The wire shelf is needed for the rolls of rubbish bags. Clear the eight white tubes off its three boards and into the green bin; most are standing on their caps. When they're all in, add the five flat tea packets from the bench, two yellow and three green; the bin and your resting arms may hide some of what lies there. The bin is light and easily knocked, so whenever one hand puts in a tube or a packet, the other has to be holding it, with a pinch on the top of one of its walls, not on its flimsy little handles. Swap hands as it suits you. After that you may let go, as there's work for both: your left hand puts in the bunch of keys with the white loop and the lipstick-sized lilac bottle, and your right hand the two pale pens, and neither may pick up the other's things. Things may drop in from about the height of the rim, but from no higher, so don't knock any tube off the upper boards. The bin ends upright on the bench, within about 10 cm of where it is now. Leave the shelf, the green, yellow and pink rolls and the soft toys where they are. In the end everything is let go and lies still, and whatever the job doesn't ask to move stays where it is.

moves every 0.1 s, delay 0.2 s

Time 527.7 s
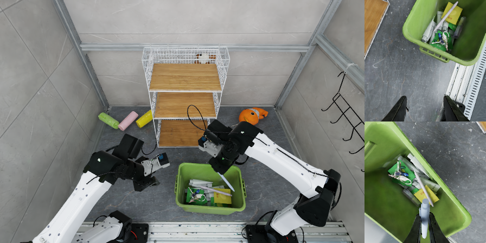C550 R533670330484598508570506571009 L475670320549586517537498407047

R485508504510490505492 L500502499
R489505503508492504492 L500503500
R492505501506494502492 L500503500
R495507498505494501492 L499502500
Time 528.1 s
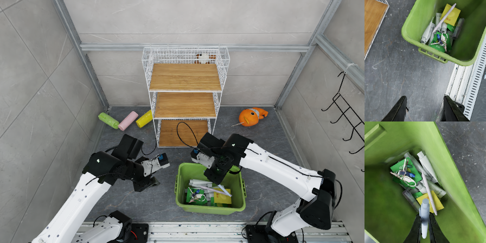C550 R528679325483598508558504582009 L475669320550585517536498407047

R496507497504495501492
R496506498504495501492
R496505499504496501492
R496505499504495501492
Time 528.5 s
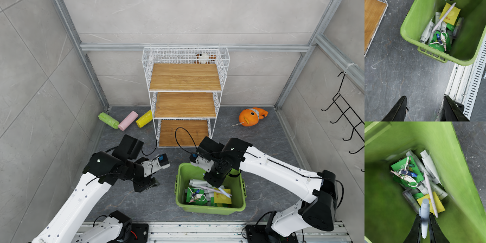C550 R527681324483598508554503584009 L475670320550585516536497407047

R496506498504495500492
R496504500504496501492
R496501502504497501492
R496500504504498502492
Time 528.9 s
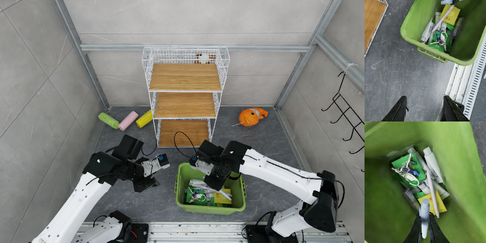C550 R528683321484598507552502586009 L475670320550585517536497407047

R496499504504498502492
R496499504504498502492
R496499504504498502527
R497500503503499501527
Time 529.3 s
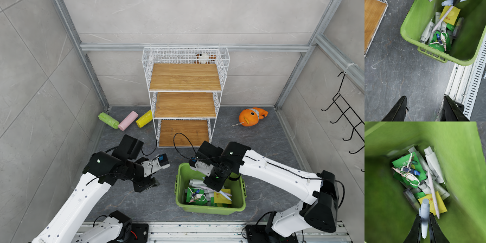C550 R527683321484598507551502586009 L475670320550585517536497407047

R497500502502499501520
R499500502
hold
hold
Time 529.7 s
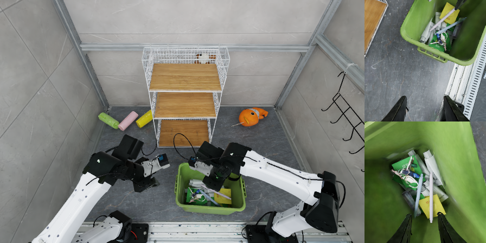C550 R527683322483598510550500587034 L475670320550585517536497407047

hold
hold
hold
hold
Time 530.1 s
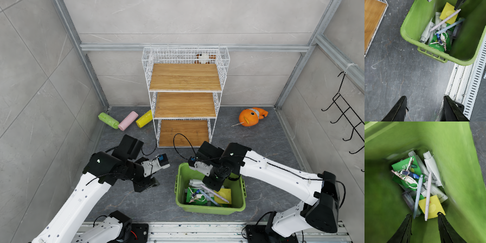C550 R526683322482598510549500587034 L475670320550585517536497407047

R507492500502506500500
R514483500504511501500
R521474501506516502509
R526469501507519502509
R525466501508519503505
R522463502509518505500
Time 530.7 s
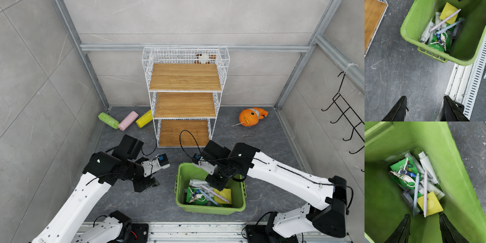C550 R530678322480597517556497583040 L475670320550585517536497407047

R513471503506513504500
R506482502504509503500
R501493502501505500500
R500498502500504499500
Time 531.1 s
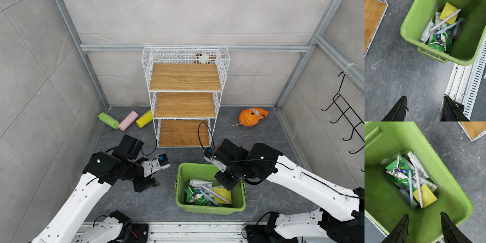C550 R536669322479594527567494574043 L475670320550585517536497407047

R499498502
R498498502
R497498502
R497499501
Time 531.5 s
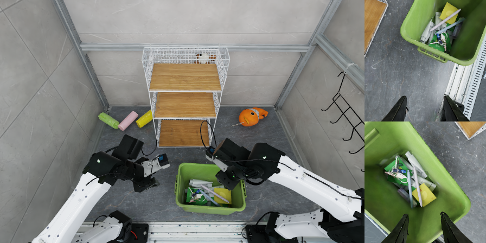C550 R537668322480594528569493572043 L475670320550585517536497407047

hold
hold
hold
hold
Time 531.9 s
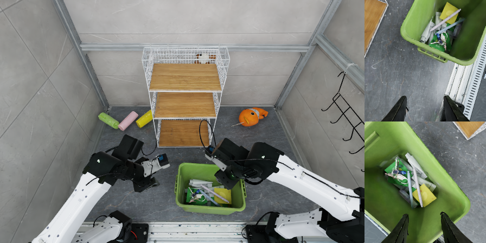C550 R537667322481594529570493571043 L475670320550585517536497407047

hold
hold
hold
hold
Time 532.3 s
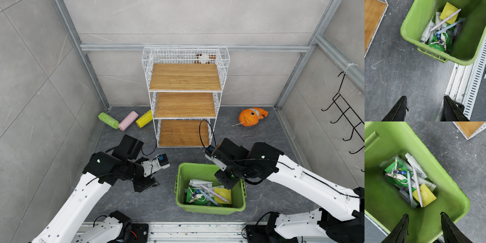C550 R537667323481594529570493571043 L475670320550585517536497407047

hold
hold
hold
hold
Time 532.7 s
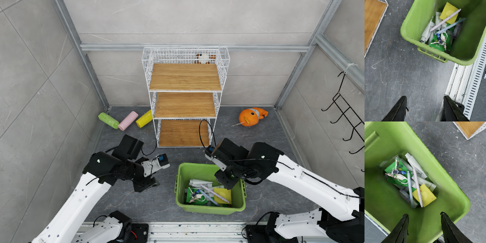C550 R537667322481594529570493571043 L475670320550585517536497407047

hold
hold
hold
